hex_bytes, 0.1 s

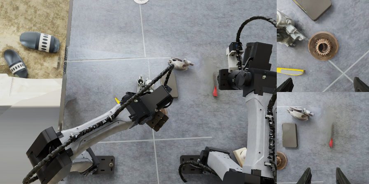R 296 695 311, -1 89 45, 100 0 2, 39. L 43 807 219, 21 95 24, 74 0 -67, 92. Camera 926, -1 94 35, 100 1 0

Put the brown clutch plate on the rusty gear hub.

80080080080080080092C800800800800800800000
